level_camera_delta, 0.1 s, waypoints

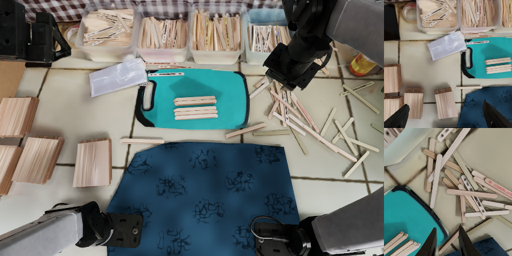R 206 454 299, 6 99 14, 78 5 -62, 26. L -256 256 239, 3 89 45, 100 0 -7, 92. Camera 555, -2 93 37, 100 2 0

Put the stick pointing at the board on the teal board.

R488516528503515503499
